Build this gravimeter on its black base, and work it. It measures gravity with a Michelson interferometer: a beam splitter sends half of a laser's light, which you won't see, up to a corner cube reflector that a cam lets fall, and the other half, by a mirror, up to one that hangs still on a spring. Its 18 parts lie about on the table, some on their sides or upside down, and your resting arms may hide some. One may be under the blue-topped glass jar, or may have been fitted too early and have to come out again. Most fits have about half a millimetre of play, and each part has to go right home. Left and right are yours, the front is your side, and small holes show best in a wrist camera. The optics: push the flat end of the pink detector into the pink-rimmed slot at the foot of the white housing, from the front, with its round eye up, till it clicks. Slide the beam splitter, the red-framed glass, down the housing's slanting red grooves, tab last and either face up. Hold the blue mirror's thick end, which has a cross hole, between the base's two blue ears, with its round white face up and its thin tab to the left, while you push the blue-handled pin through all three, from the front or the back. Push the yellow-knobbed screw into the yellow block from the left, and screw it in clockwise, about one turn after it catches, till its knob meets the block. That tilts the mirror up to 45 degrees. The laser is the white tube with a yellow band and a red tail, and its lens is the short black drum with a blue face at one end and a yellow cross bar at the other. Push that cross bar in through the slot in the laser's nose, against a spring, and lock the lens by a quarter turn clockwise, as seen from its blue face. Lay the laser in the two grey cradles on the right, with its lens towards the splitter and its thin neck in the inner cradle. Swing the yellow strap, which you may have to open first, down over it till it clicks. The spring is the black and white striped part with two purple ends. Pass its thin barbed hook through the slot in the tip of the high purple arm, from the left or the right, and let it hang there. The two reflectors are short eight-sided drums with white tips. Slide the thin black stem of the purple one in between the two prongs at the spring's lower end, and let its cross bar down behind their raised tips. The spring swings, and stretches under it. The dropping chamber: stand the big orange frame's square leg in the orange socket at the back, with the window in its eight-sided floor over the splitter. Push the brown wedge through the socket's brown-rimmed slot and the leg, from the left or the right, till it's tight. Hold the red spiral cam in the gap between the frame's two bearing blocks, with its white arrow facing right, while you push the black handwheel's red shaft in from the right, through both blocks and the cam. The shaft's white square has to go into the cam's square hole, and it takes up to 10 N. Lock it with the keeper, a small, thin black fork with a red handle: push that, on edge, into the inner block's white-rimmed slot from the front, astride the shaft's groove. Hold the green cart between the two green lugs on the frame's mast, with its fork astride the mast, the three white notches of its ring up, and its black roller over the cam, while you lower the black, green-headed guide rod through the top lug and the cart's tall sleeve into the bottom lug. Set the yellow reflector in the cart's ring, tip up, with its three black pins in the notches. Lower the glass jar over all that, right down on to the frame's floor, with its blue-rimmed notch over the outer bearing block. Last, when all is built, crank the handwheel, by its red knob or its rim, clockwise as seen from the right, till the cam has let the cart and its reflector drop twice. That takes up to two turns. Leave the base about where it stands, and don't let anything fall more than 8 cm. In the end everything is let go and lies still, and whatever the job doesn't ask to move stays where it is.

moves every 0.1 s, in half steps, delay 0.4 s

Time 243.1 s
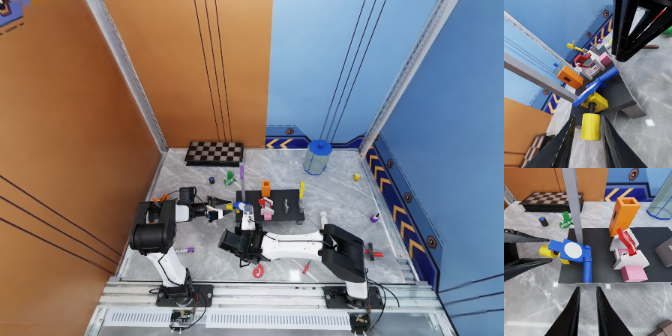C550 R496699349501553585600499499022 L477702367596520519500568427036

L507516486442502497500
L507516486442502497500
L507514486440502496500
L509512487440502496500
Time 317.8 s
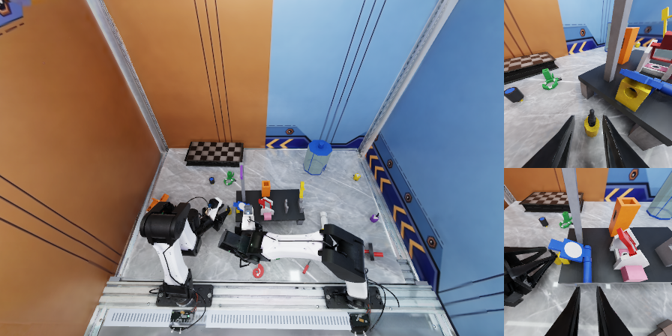C550 R496699349501553585600499499022 L472711371566524572573502432038

L499512504
L497512501
L497514501
L497514501
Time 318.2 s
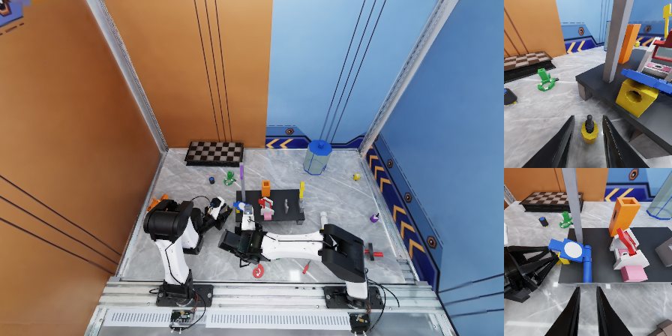C550 R496699349501553585600499499022 L474712372566525571573502431038

L497514501
L497512501
L497506501
hold
hold
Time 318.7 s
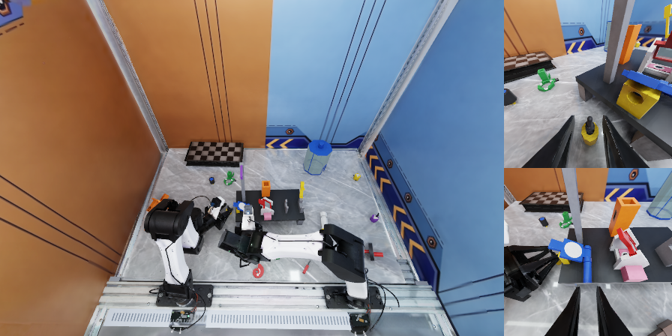C550 R496699349501553585600499499022 L474713373566525571573501432038

hold
hold
L501502498499500502462
L501502498500500500462
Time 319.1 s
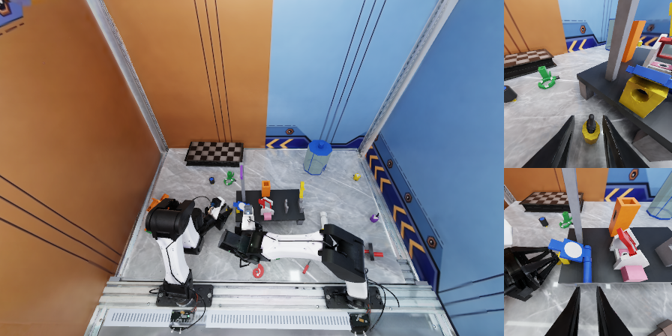C550 R496699349501553585600499499022 L474713373565525572574501433038

L501502498500500500484
L498502499500500500489
L498500499500500500489
L498500499499500502489
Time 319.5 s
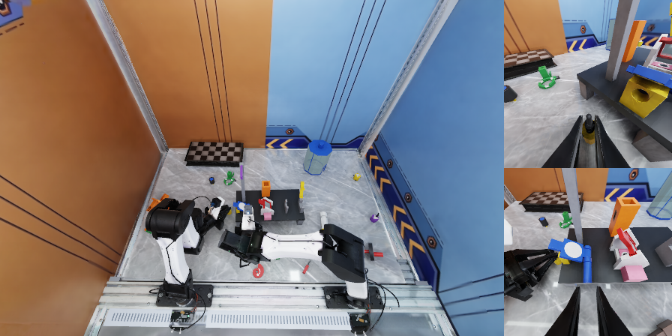C550 R496699349501553585600499499022 L474714373565525572574501433014

L498500499
L498502499
L498502499
L498500499
L499474497
L499448497
L491460492484498502490
L482494483464494503490
L471544485441488509490
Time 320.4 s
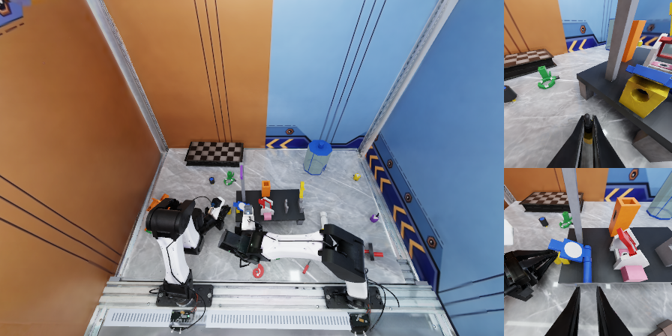C550 R496699349501553585600499499022 L474714373565526572574501433012

L462566496429482512490
L453558519429476520490
L452546528427474526490
L455532527427478533490
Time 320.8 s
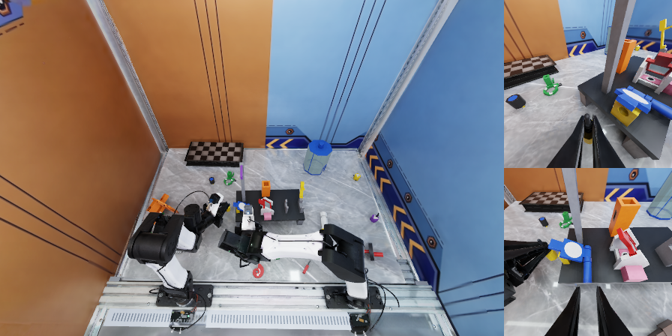C550 R496699349501553585600499499022 L473705371564529571574498433012

L456524519427480537490
L455520499424486545490
L456526480418488551490
L454524454410494558490
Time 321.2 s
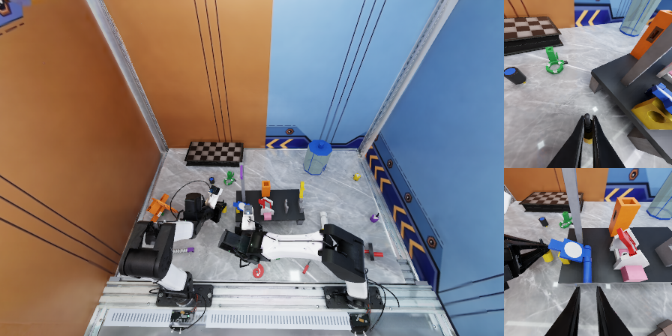C550 R496699349501553585600499499022 L468710376554555564581486443012

L453514437410500562490
L450502428410506565490
L447496421412512566490
L454502428421516560490
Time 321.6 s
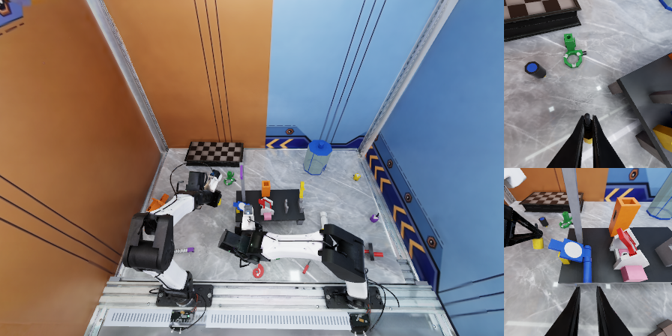C550 R496699349501553585600499499022 L463706384535581547588488455012

L460508437427520555490
L474534446439518541490
L483554457451514530490
L485564454461508519490
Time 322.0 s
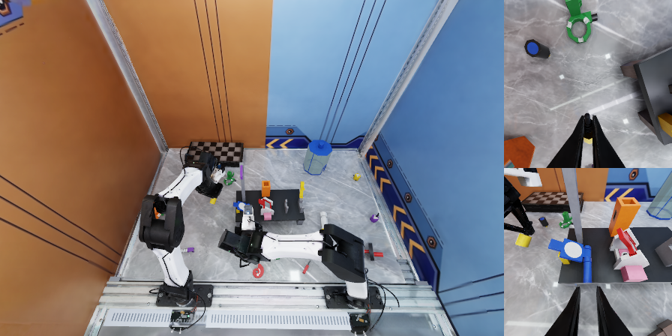C550 R496699349501553585600499499022 L458703382510598515589498455012

L486564459469506513490
L489558471480504508490
L491562477486502507490
L496556488489502505490
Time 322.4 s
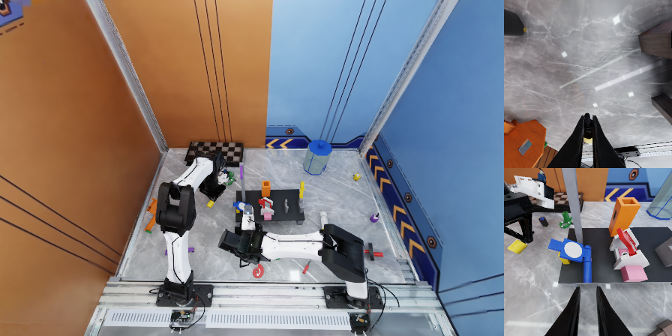C550 R496699349501553585600499499022 L456709378492599490586501448012

L497548493492502504490
L499532494495502504490
L497522493495502504490
L497516491492502504490
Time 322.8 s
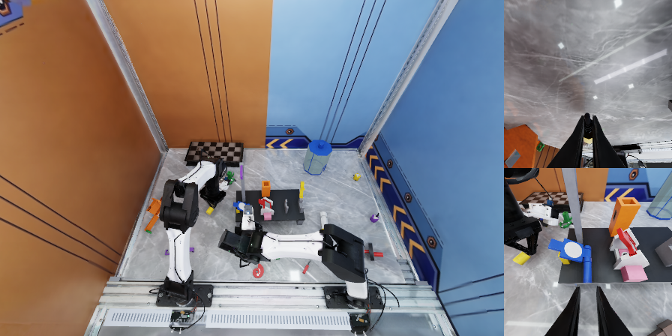C550 R496699349501553585600499499022 L455716374489598482585500447012

L498514489492502504490
L497514486491502503490
L496514488491502503490
L498512489491502503490
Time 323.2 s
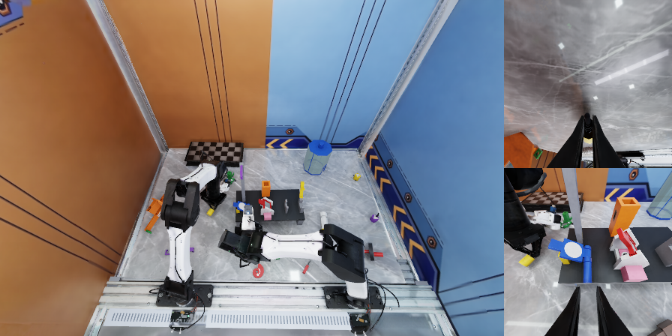C550 R496699349501553585600499499022 L455720375489598482585500447012

L498506489493500503490
L500500493
L499498494
hold
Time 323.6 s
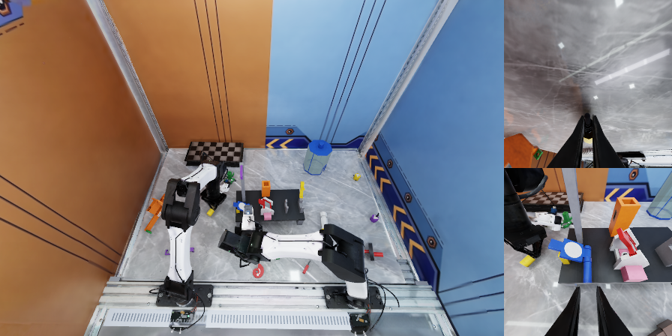C550 R496699349501553585600499499022 L455721374488598481585500447012

hold
hold
hold
hold
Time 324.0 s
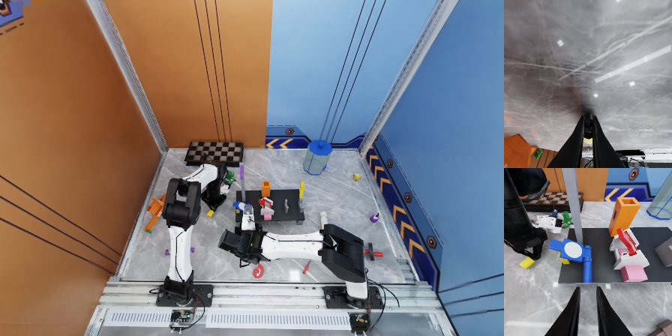C550 R496699349501553585600499499022 L454722373487597479584500446012

L501500503500500500514
L501500503500500500513
L501500503500500500511
hold
L501498503
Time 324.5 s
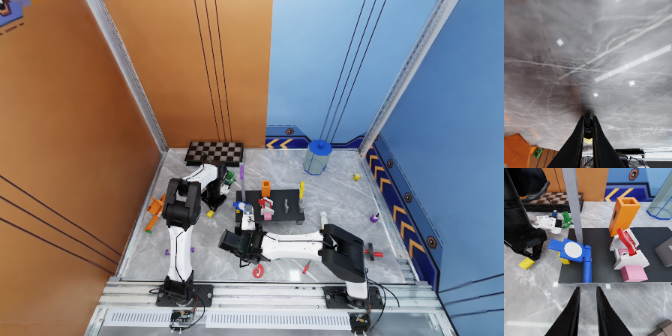C550 R496699349501553585600499499022 L454721373487597479584500447012

hold
hold
hold
L504478505
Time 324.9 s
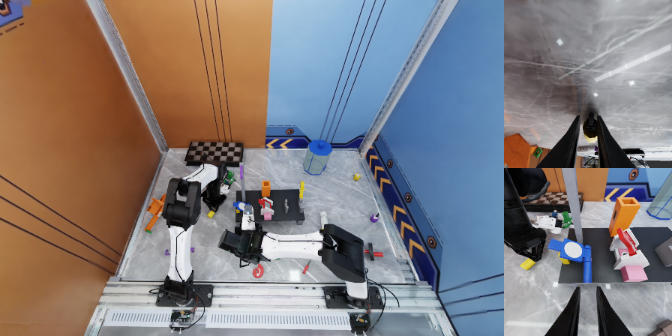C550 R496699349501553585600499499022 L454721373487597478584500447023

L506458509
L512440515504500498500
L513436513502500497500
L522438525511498488500
L531440540516496480500
L542432560527496470500
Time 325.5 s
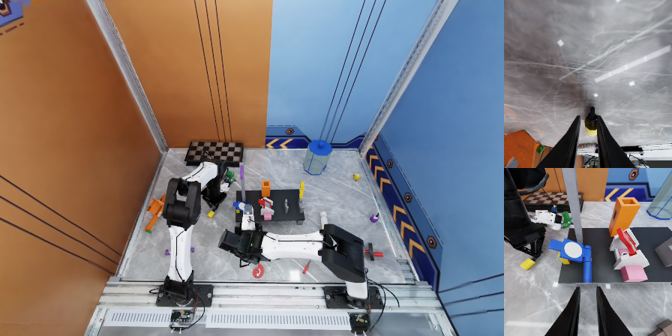C550 R496699349501553585600499499022 L455718375487597480584500446023

L546416575536496464500
L547400580542498459500
L544384585549500456500
L535364584556502453521
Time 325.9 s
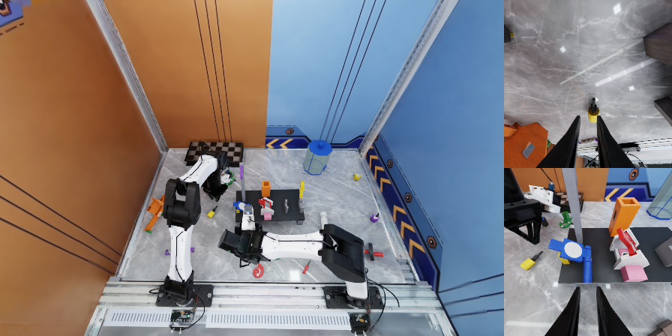C550 R496699349501553585600499499022 L458709381492599487585500447023

L526344583562504450521
L515326575569508448511
L508314570575512447500
L488310557582516447500
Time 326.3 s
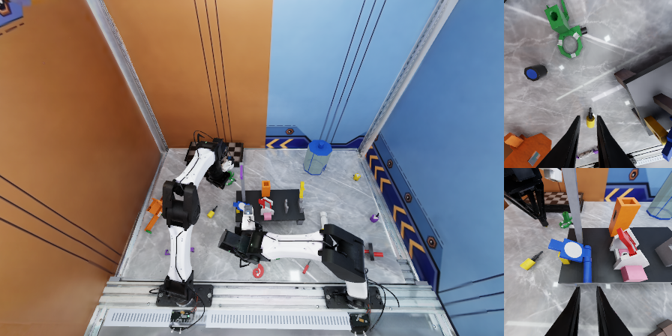C550 R496699349501553585600499499022 L465698392508600503585495447028

L474312543589522447500
L442360504583520455500
L420400475580518464500
L419466448568512474500
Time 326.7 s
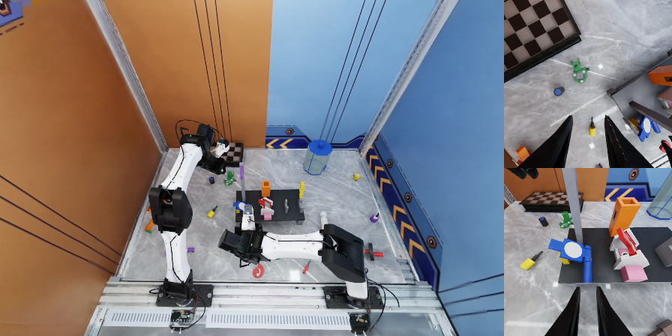C550 R496699349501553585600499499022 L465679402529591528583490445044

L430504439561510481500
L453534434554508488500
L465544438552508494500
L478550439550506497500
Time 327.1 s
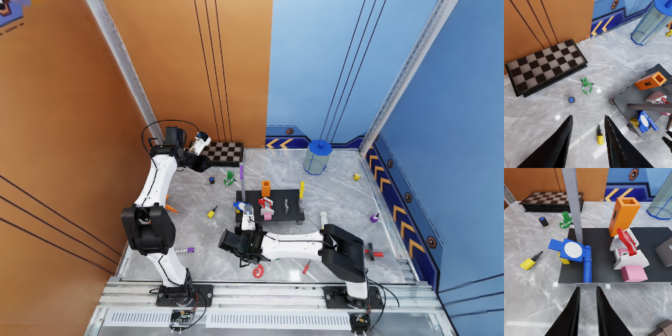C550 R496699349501553585600499499022 L452667398547573551580489442044

L483552440550504500500
L489554444551500503500
L491554448550498505500
L499550456548496508500
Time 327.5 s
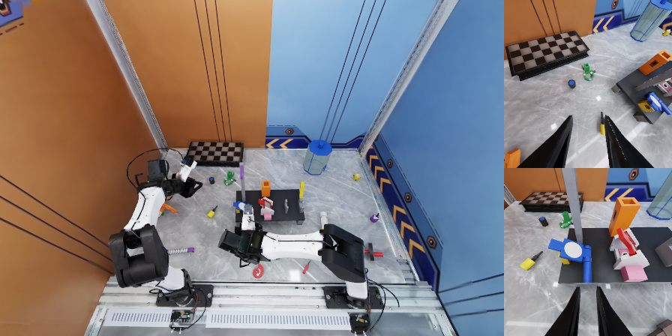C550 R496699349501553585600499499022 L443683382550564558581488443044

L501546460548492511500
L516540465538496509500
L525538471525498505500
L516504498524500507500
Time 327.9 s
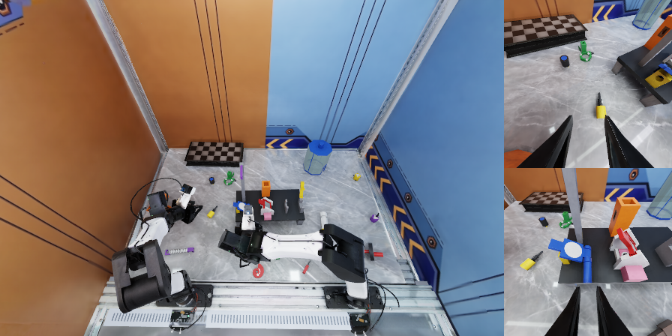C550 R496699349501553585600499499022 L442703367549558565583490445044

L505484513523500506500
L495470521523500506500
L495472518521500505500
L498476513518500502500
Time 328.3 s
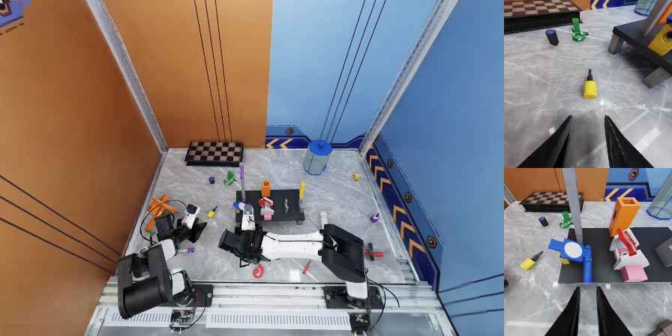C550 R496699349501553585600499499022 L445717356547556568585493447044

L498478513518500502500
L499482509513502502500
L500484507511502502500
L502488504507502500500
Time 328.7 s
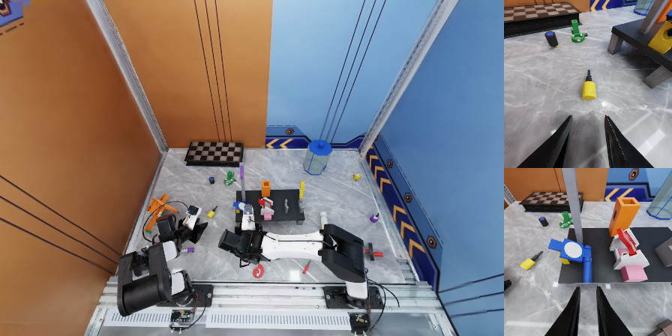C550 R496699349501553585600499499022 L446716357546554570585496447044

L503490502
L503494499
L504498498
L504500498
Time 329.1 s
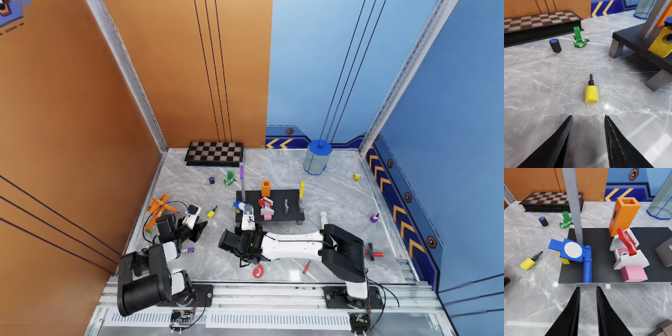C550 R496699349501553585600499499022 L445715359545552573585500447044

L502502497
hold
hold
hold
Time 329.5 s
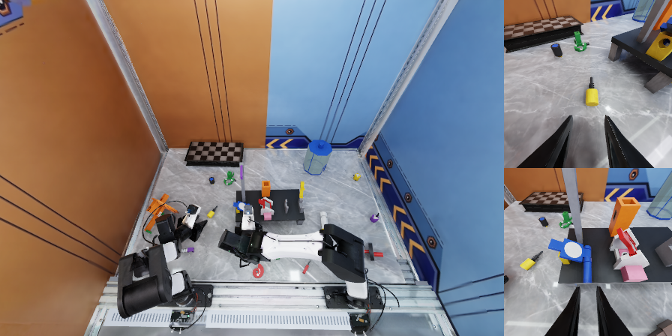C550 R496699349501553585600499499022 L445714359546550574585501447044

hold
L503502517503496502508
L505502535508492503508
L509510540506492502505
L506516538503490502500
L503512536505490503500
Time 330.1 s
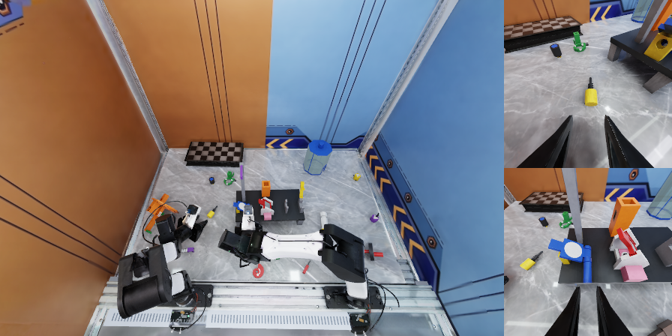C550 R496699349501553585600499499022 L446714359546550573584501446045

L501508534505490503500
L495502528505490503500
L495502528505492503500
L495502528505492503500
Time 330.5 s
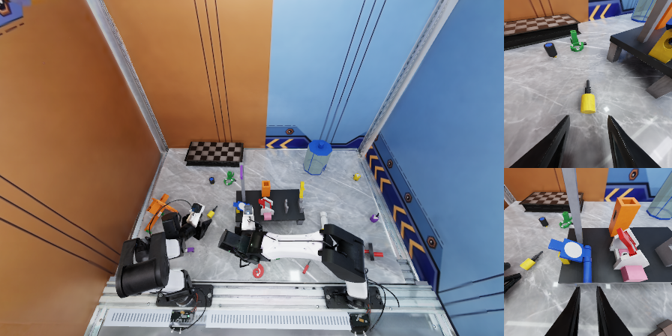C550 R496699349501553585600499499022 L449717362547550573584499446052

L499506526505494503500
L498504525503494502500
L498502525505494503500
L499504523502496504500
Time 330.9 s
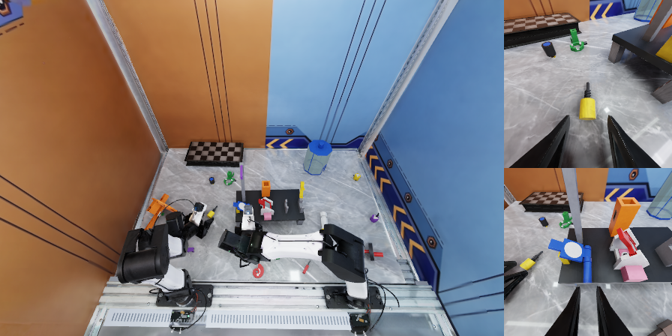C550 R496699349501553585600499499022 L451719364546550573585499447052

L500504522
L495500521502496504500
L492498519502494504500
L492498519502494504500
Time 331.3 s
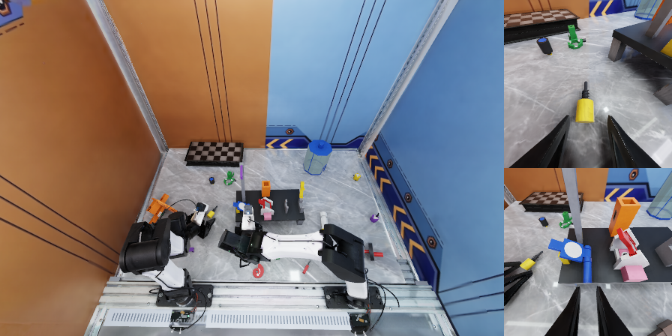C550 R496699349501553585600499499022 L452721365547550573585498447052

L490498518502494504500
L492498516502496504500
L493498514
L494500508
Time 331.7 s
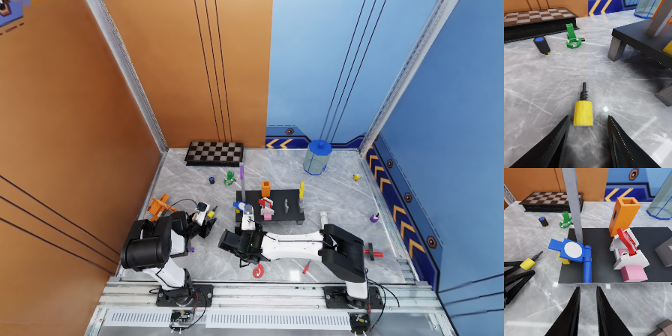C550 R496699349501553585600499499022 L453721365547551573585498447052

L498502503
hold
hold
hold
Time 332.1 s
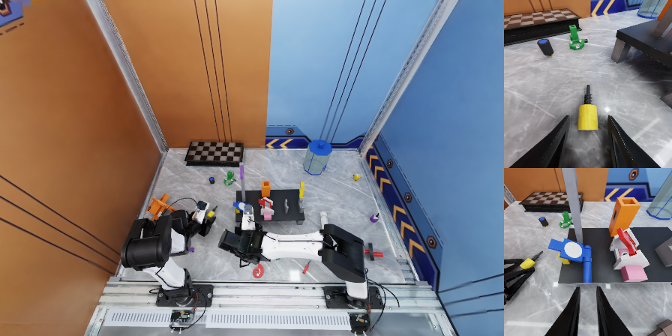C550 R496699349501553585600499499022 L452721367545551574585500448052

hold
L501500498501500498460
L501500498501500498460
L501500498500500500467
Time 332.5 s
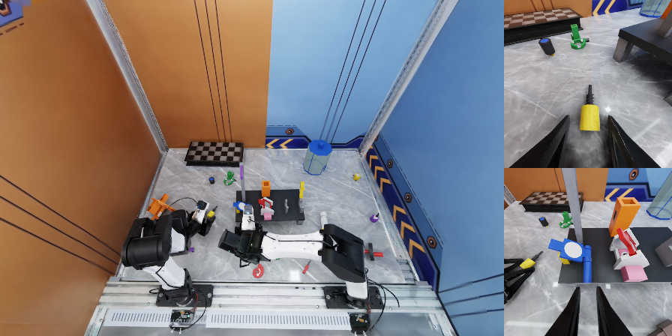C550 R496699349501553585600499499022 L452721367544551574586500449052

L501500498500500500477
L502500497500500500477
L499500497500500500477
hold
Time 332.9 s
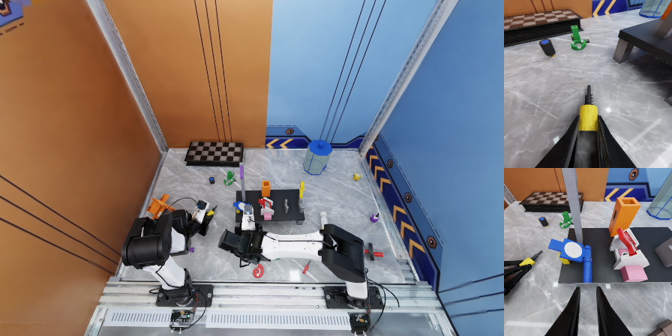C550 R496699349501553585600499499022 L452721368544550574586500449024

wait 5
L501474498
L501446498
L511454476486512500490
L522484457468522498490
L538520434447538496490
L547538416435550492490
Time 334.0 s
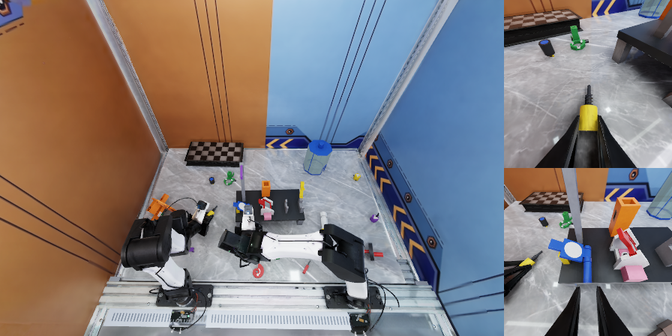C550 R496699349501553585600499499022 L452719367544550575586501448024

L546512420438556487490
L542484427445558485490
L537462438447560481490
L533450440448560477490
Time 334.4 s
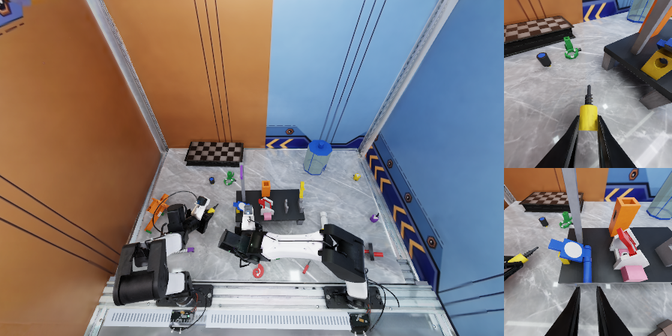C550 R496699349501553585600499499022 L455712364551556566580497440024

L526440450449560473490
L522434452450560466490
L518440466454560461490
L517444475456560458490
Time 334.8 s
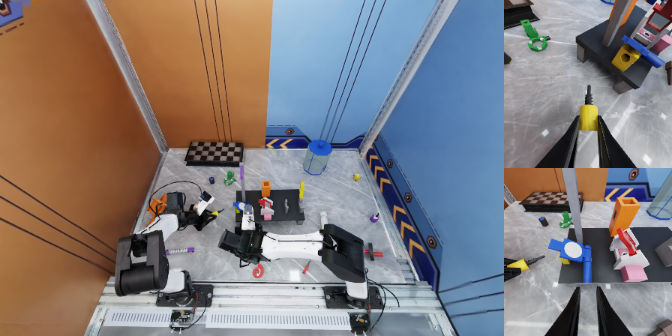C550 R496699349501553585600499499022 L459708361566566537562481424024

L520460482464556457490
L523470484473554455490
L530486484475538462490
L536498493475524469490
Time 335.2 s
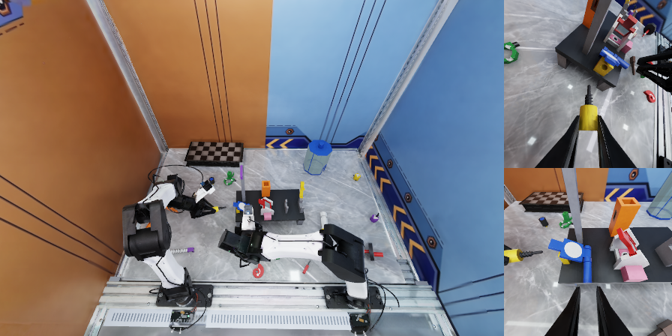C550 R496699349501553585600499499022 L459701363577563504535463414024

L549494488474512478490
L559488487473504482490
L546480485476500486490
L528480487477496487490
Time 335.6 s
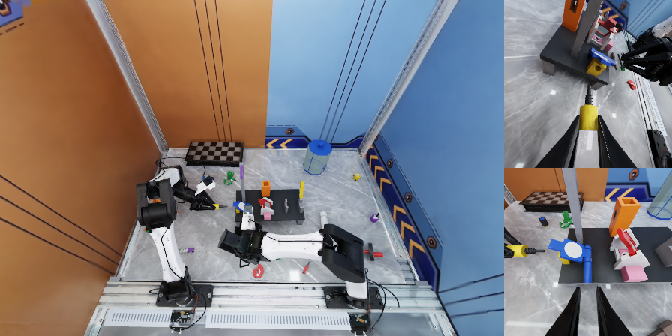C550 R496699349501553585600499499022 L460703366583551479508452412024

L512482489478494490490
L509484490480494491490
L508484488478494493490
L508484488478494493490
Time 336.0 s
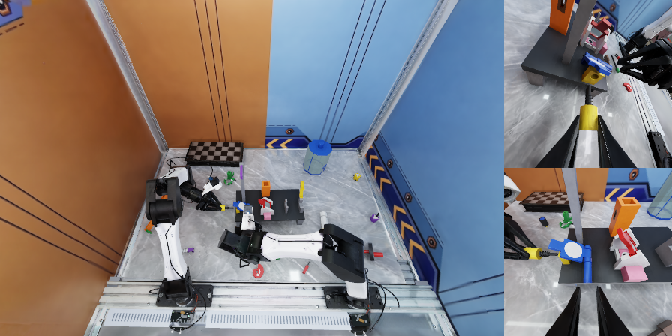C550 R496699349501553585600499499022 L467704366584547472499450414024

L506486487480496494490
L505488489483496496490
L503488492488498497490
L502490494492500497490
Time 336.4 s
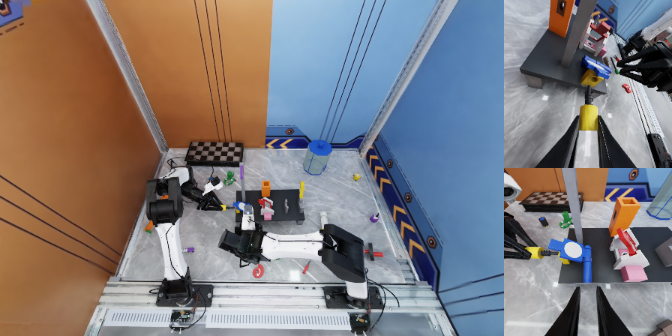C550 R496699349501553585600499499022 L468704366585545472499449414024

L501492496
L500494493
L499494490
L499492490
